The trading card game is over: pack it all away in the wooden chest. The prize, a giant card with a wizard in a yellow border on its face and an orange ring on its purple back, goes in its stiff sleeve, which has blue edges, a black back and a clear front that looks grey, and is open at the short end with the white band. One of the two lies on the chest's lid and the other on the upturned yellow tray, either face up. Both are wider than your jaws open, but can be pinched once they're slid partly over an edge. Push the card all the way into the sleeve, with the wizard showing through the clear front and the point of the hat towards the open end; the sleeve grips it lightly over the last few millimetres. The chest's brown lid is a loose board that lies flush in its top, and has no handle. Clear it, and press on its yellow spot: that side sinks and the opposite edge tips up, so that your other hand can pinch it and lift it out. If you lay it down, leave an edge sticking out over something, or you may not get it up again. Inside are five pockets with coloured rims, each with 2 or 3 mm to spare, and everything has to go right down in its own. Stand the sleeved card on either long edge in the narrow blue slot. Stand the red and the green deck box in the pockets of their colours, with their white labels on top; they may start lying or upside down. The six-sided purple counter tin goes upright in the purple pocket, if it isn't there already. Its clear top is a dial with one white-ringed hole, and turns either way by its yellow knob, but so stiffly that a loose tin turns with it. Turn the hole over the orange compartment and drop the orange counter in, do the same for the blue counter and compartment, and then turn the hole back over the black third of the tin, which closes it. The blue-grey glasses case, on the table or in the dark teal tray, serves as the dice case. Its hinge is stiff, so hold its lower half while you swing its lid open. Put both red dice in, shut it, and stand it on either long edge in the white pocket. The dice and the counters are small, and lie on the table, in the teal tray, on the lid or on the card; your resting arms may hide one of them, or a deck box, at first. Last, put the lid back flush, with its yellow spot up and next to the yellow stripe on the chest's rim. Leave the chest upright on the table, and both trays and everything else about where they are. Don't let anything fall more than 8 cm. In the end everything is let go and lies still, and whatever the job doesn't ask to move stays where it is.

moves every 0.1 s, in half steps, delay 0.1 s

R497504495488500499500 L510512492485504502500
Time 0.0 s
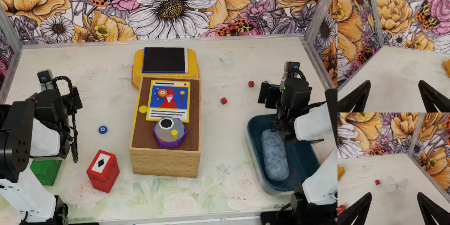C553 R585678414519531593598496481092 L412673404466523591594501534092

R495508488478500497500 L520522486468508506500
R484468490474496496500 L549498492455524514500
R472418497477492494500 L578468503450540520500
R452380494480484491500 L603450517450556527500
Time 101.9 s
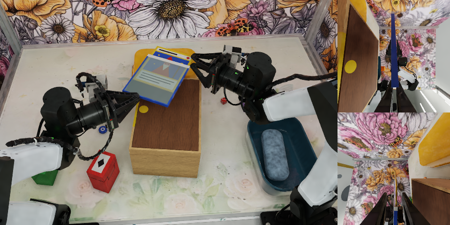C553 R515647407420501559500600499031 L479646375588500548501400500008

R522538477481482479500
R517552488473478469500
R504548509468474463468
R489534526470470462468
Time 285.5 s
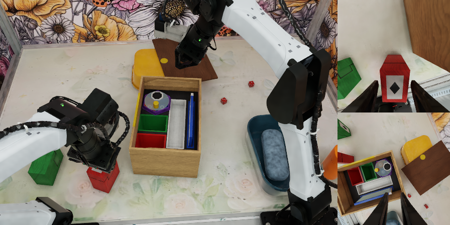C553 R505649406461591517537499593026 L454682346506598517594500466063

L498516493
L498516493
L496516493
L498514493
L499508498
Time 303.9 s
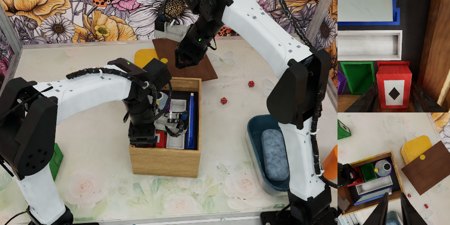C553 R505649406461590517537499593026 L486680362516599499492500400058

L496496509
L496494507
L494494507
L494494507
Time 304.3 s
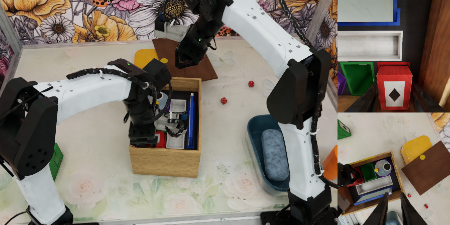C553 R505649406461590517537499593026 L486681362517599499492500400058

L494494507
L497494505
L497494505
L499496504
L499498504
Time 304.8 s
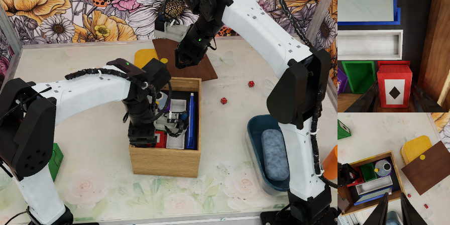C553 R505649406461590517537499593026 L485680362516599500492501400058

L501498504
hold
hold
hold
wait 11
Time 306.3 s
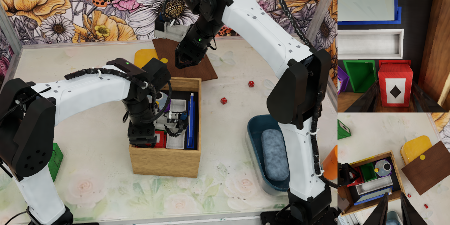C553 R505649406461590517537499593026 L485680362516599501492502400058

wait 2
L496492493497500503500
L489484485493500504500
L484458482492498506500
L479436478490498508500
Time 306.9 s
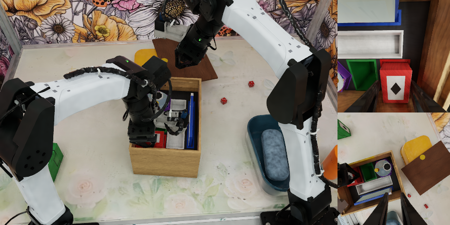C553 R505649406461590517537499593026 L485678362516599500492501400058

L472414489492492506500
L461404499495484505500
L425430512497464505500
L397460524497448505500
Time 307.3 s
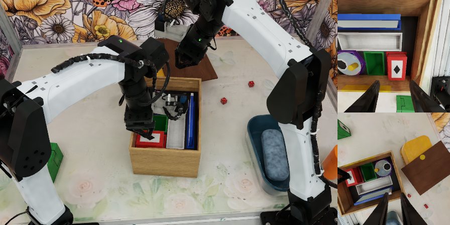C553 R505649406461590517537499593026 L483664364516599501496502400058

L371494522494436509500
L363514520493430511500
L359532502489428512506
L360538492489426510506
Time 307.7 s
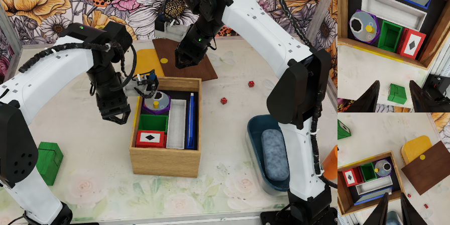C553 R505649406461590517537499593026 L461661370512599506533502406060

L363542480492426508500
L366542475494424509500
L376544467494426509500
L382546460492426506500
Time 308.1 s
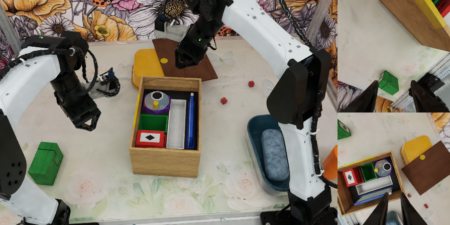C553 R505649406461590517537499593026 L439666367506600506567500426063

L398546454492432506500
L410544449492438506500
L428542449493446504500
L436540449493450504500
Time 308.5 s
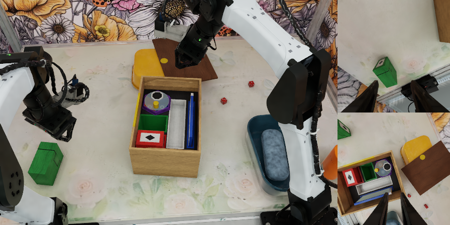C553 R505649406461590517537499593026 L425671361503600505586500449063

L448538452493456504500
L456536454493460504500
L465532458493466502500
L469532459493468502500
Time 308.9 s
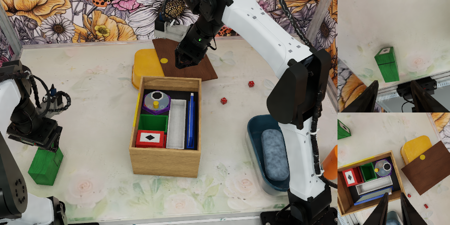C553 R505649406461590517537499593026 L416675354501600503595500470063

L475530461493472502500
L479528462493474502500
L485524469494480500500
L490522473494484500500
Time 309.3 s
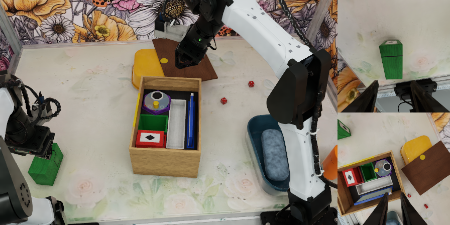C553 R505649406461590517537499593026 L412678350500600502598501483063

L495520480494490500500
L498516483494492500500
L499514485494494500500
L499514485494494500500
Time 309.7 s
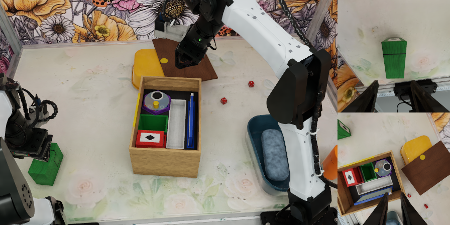C553 R505649406461590517537499593026 L411678348499600502599501486063

L499514485494494500500
L499514485494496499500
L499512487494496499500
L500508492
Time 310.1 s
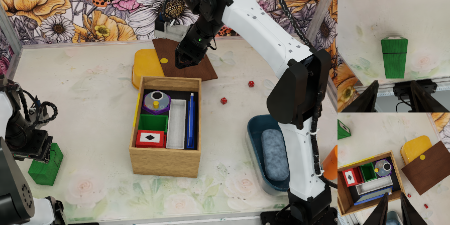C553 R505649406461590517537499593026 L411679347499600501599501488063

L501504496
L500504498
hold
hold
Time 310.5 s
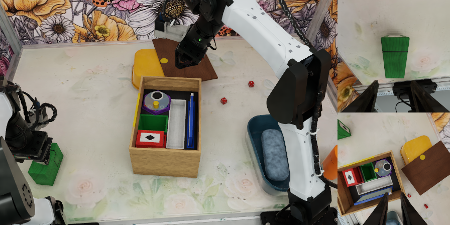C553 R505649406461590517537499593026 L411680347499600500599501489063

L499508504502500500500
L498514510
L497526512504500501500
L497532514
L497526512
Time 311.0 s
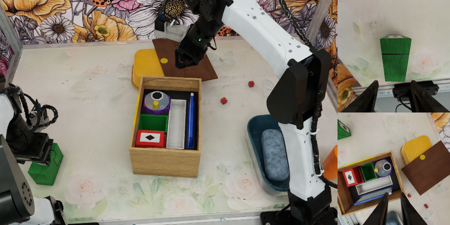C553 R505649406461590517537499593026 L411683347499600500599501489063

L497522512
L498520510
L499522506
L499520504
